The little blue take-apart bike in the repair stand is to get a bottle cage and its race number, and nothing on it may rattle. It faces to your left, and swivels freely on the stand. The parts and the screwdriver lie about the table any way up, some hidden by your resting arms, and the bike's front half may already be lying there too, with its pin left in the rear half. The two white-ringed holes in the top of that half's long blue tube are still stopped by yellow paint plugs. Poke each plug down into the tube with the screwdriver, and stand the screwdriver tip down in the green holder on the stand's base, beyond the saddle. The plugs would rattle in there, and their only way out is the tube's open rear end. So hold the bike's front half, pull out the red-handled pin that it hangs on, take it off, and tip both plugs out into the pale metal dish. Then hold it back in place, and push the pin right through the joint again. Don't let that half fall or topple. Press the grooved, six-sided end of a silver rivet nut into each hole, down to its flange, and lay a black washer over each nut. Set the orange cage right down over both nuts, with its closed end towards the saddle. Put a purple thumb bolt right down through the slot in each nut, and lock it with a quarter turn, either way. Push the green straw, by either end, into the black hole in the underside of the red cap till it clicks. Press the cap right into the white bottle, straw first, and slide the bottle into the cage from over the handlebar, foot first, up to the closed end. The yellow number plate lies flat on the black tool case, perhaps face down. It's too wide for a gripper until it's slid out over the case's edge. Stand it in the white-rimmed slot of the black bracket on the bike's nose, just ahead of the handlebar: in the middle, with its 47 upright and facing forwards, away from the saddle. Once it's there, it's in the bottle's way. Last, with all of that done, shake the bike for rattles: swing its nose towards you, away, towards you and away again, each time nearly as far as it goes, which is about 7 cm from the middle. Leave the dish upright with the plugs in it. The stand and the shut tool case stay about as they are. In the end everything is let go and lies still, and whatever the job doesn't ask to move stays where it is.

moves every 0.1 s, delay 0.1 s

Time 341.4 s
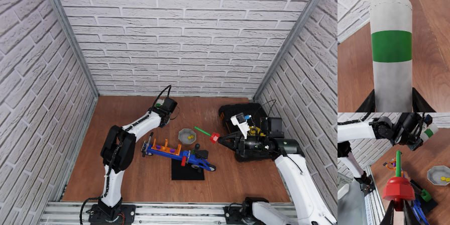C551 R553653336411536530545551573014 L485695400476571566589543485047

L541456507532485462490
L539452506532485461490
L536447505531486460490
L533444502531487459490
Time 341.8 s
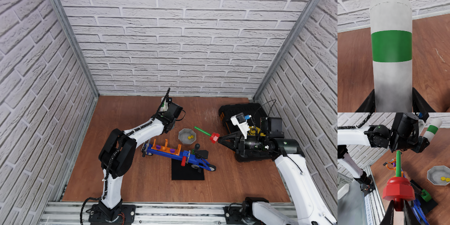C551 R553653336411536530545551573014 L497691399491562578599512502047

L530442499530488458490
L528441498530489457490
L525439495529490456490
L522437491528491455490
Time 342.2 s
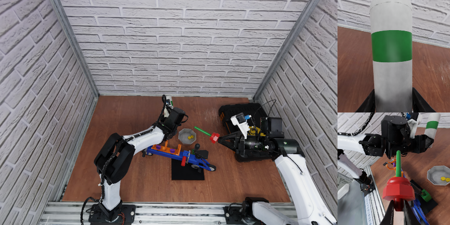C551 R553653336411536530545551573014 L506685395505547588596473509047

L518435487527492454490
L515432483527494453490
L512431480526495453490
L510431477525495452490
